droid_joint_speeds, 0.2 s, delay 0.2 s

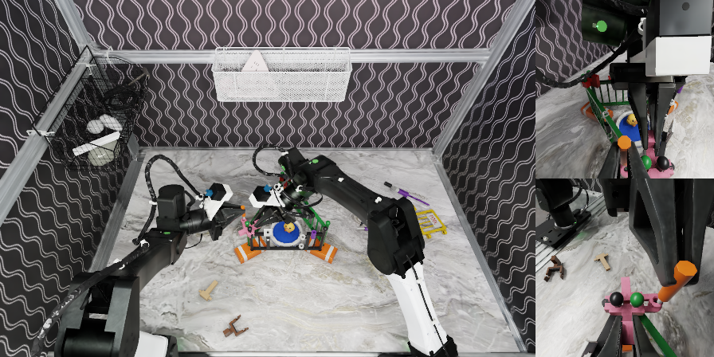R joints 34 134 118 -61 -59 -74, 327 90 150, -37 78 -50, 91 43 0, 10. L joints -4 82 39 17 57 22, 339 137 188, 43 -87 -25, -90 -44 -1, 9. Camera -125 56 891, 63 1 -78, 0 -100 -1

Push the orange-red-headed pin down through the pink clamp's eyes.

[0.00, 0.00, 0.00, 0.00, 0.00, 0.00, 1.00, 0.04, -0.02, 0.07, -0.09, 0.05, 0.03, 1.00]
